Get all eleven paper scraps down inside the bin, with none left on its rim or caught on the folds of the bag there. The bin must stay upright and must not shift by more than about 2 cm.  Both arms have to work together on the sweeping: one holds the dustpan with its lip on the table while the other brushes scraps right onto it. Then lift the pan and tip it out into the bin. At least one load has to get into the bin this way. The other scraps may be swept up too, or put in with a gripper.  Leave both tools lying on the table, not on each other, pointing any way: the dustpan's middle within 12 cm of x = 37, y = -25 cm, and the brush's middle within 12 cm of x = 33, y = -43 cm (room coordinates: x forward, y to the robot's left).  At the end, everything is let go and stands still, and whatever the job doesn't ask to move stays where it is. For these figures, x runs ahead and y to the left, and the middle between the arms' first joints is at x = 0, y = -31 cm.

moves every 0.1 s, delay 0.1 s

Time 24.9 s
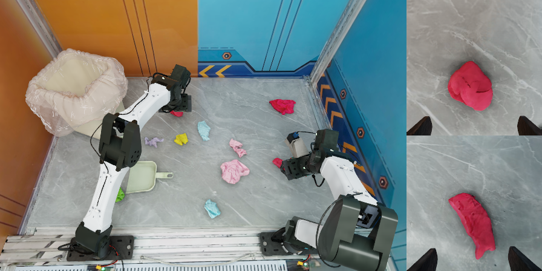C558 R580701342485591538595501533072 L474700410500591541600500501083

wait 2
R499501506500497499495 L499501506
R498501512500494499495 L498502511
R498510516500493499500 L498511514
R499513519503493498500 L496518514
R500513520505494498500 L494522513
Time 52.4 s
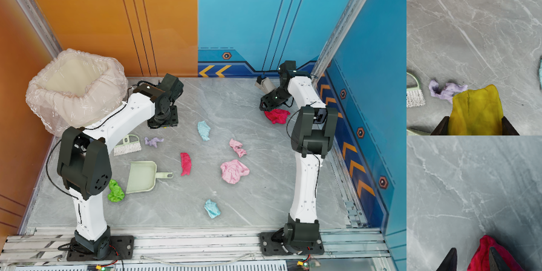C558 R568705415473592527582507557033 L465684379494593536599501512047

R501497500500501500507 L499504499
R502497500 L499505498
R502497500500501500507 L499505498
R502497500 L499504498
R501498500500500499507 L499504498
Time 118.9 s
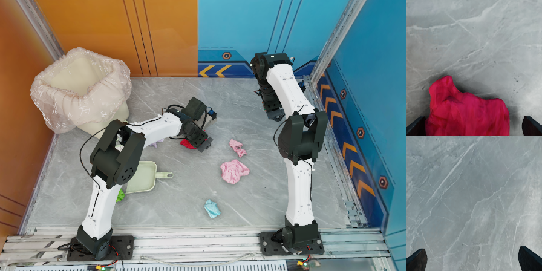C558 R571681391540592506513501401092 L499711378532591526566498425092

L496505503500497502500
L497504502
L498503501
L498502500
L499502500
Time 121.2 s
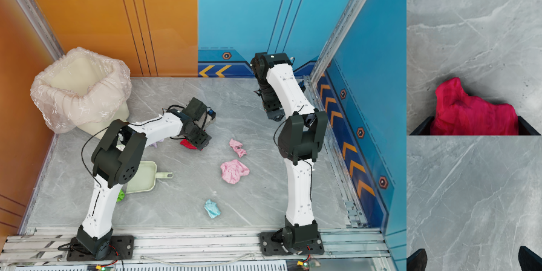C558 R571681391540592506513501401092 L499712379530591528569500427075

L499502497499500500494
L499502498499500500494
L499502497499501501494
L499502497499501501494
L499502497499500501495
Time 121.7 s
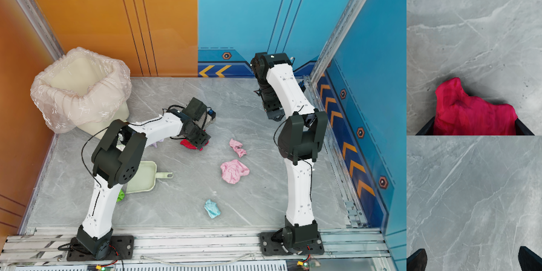C558 R571681391540592506513501401092 L499712379530591528569500427067

L498502497499500501495
L498502498499500501507
L498502498
L498502498
L499495498
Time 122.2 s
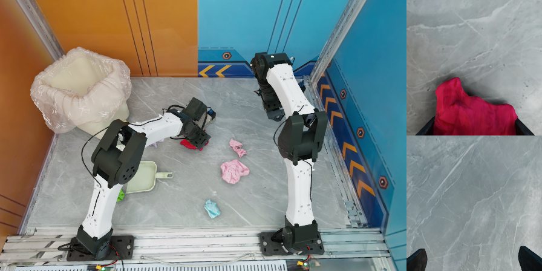C558 R571681391540592506513501401092 L499712379530591528569500427067

L499487498
L497472499
L496457499500499500500
L488438505503495498500
L483419512507491496500
L489421517511492494500
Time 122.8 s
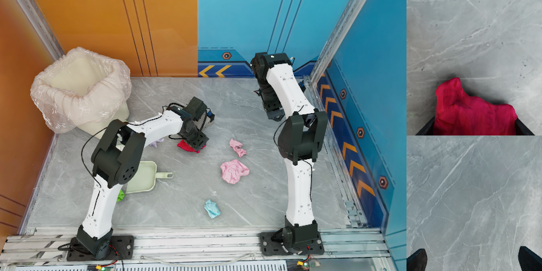C558 R571681391540592506513501401092 L496712375525595521569498427067

L496429521513493492500
L489428522513490492500
L478422522513486493500
L481426522513487493500
L490431522514491492500
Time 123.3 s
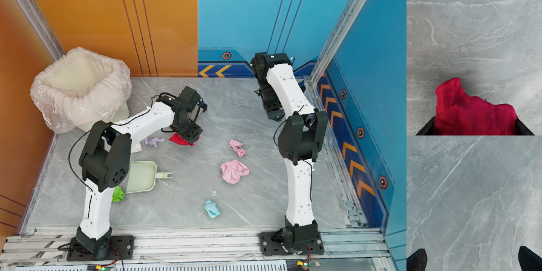C558 R571681391540592506513501401092 L488698377520595525576500435067

L486427521515489492500
L476421521515486492500
L478427519515487492500
L486433519515490492500
L482428518516489492500
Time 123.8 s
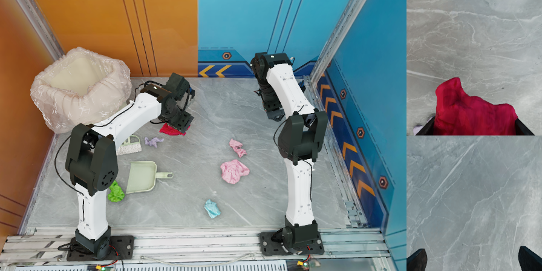C558 R571681391540592506513501401092 L479685381517593532584503446067

L473421519516485493500
L477426518516487493500
L468416519518484493500
L479430514516489493500
L471425514517486494500
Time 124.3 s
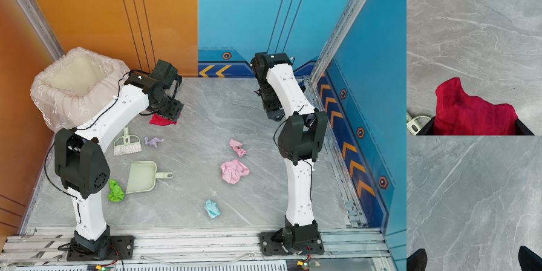C558 R571681391540592506513501401092 L471674384514591538590504457067

L462419515518483494500
L469426514517485494500
L463419514519483494500
L475433508517488495500
L466428510518486495500
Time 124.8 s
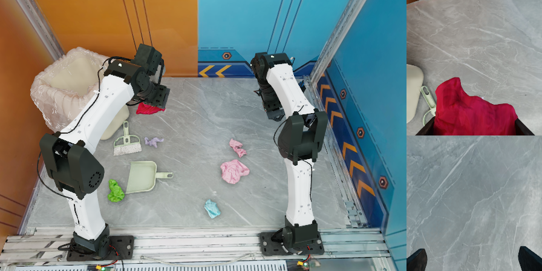C558 R571681391540592506513501401092 L459660388507588547596506474067

L455422512519483495500
L463428511518485495500
L458430512519484496500
L455438510517483497500
L452441513517483496500
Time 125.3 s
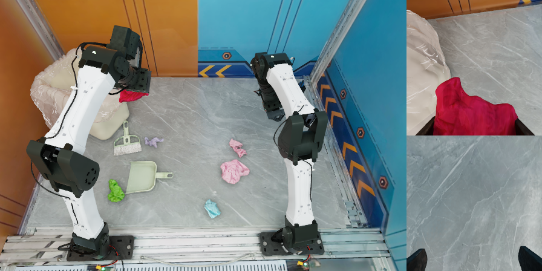C558 R571681391540592506513501401092 L445645392499583555599507491067

L449445517517483497500
L454457516515484498500
L458467517514486498500
L458469518514486498500
L457466519516487498500
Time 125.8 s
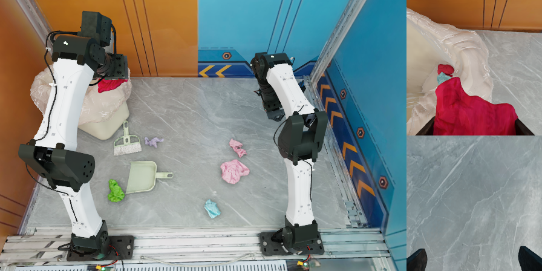C558 R571681391540592506513501401092 L427637396489579560599506511067

L455465522517486498500
L456467523518486499500
L457466525519487499500
L457469526520486499500
L457470527520485499500
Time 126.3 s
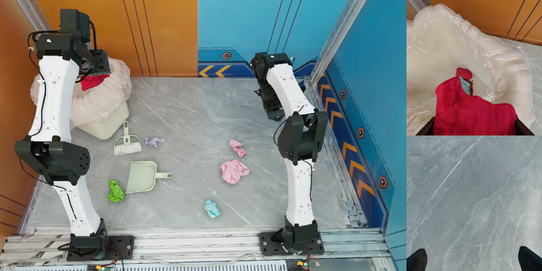C558 R571681391540592506513501401092 L410638401479578559596505527067

L460470526520486500500
L470470522518489501500
L476471518518488501500
L480471515518487501500
L480473513517487501500
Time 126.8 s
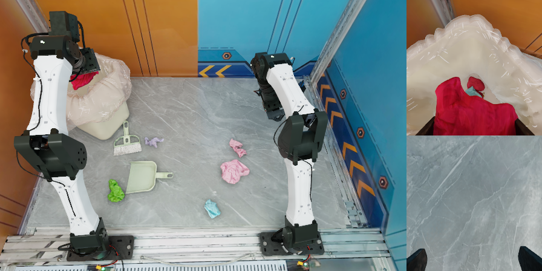C558 R571681391540592506513501401092 L399642406471576559591503540067

L480475511516487501500
L481473511516488501500
L484474509515488502500
L487475507514488502500
L489477505514487502500
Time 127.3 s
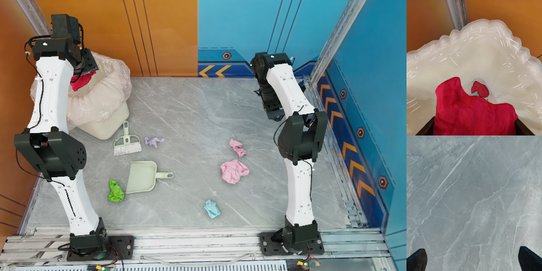C558 R571681391540592506513501401092 L395644407464574557586502551067

L491476505513488502500
L493474504514489502500
L494471504514489502500
L496471505513492502500
L497468505513494502500
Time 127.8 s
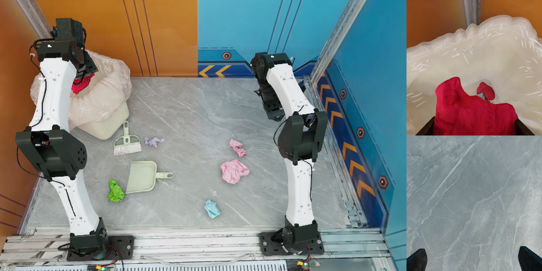C558 R571681391540592506513501401092 L392647406457573553579503561067

L497469506513496502500
L497469506512497502500
L497469506512497502500
L498469506512498502500
L498471506511498501500
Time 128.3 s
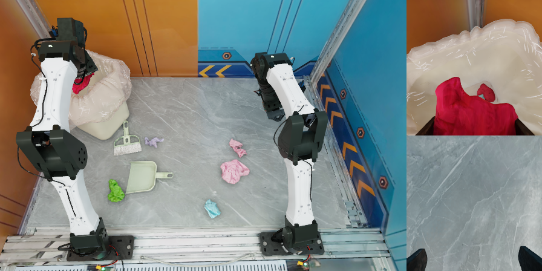C558 R571681391540592506513501401092 L392646406455572553577502563067

L499476505510499501500
L499480502507499501500
L500488500504500500500
L500491497
L501492497
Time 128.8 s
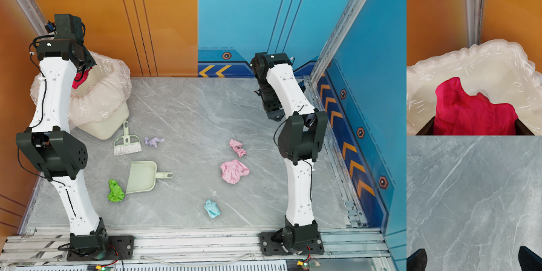C558 R571681391540592506513501401092 L391641408453568557576499565067

L501492497
L501494497
L500497499
L500500500
L500502500
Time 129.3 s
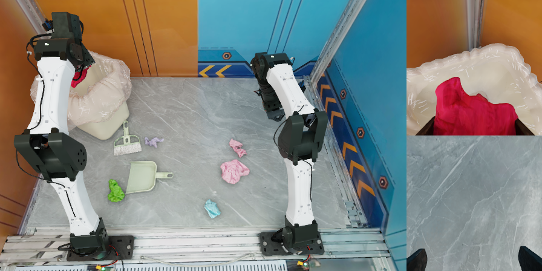C558 R571681391540592506513501401092 L391639408453566558576497565067

L501504500
L501504500
L501504500
L501504500
L501504500
L501504500
L500503500
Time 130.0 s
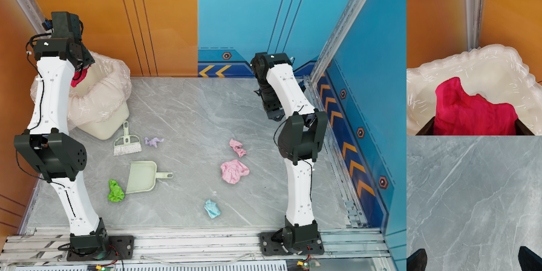C558 R571681391540592506513501401092 L391638408454566559577497564067

L500504500499500500526
L500503500499500500526
L500503500499500500515
L500503500
L500503500
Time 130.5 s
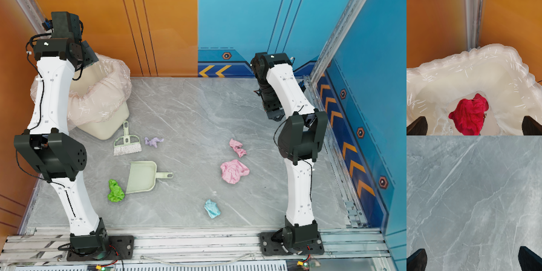C558 R571681391540592506513501401092 L391638408454566559577497564092

L500503500
L500503500
L500503500
L500503500
L499503500
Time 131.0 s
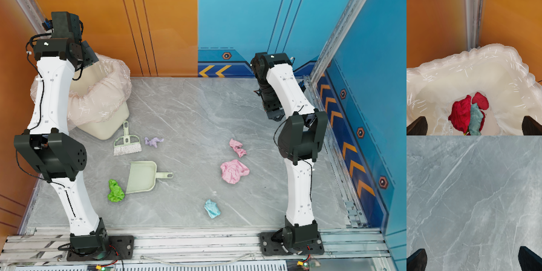C558 R571681391540592506513501401092 L391638408454566559577497564092

L499502500
L500502500
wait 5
L507499496499499500500
L514497491
L525493483498497499500
L532489477499496499500
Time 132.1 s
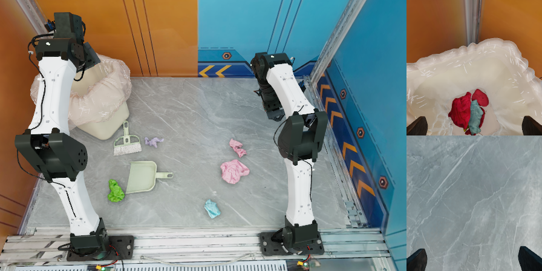C558 R571681391540592506513501401092 L394640407455568557577497564092

L530485474499495499500
L528479470501493499500
L526476466502492499500
L525476465502491499500
L528480464501492499480
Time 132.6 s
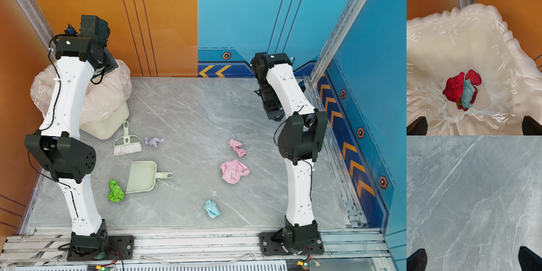C558 R571681391540592506513501401092 L409641400456573553576499565092

L528484465501492499480
L526489465500491499488
L525494466500491499500
L525498467500490499500
L522502469499490499500
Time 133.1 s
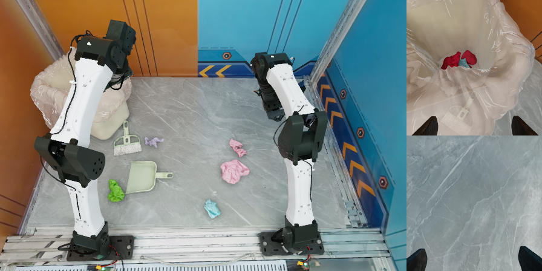C558 R571681391540592506513501401092 L424640392456575549573498568072

L519512472498490498500
L516521475497490498500
L514525479497490498500
L513525483498491498500
L514526486499492497500
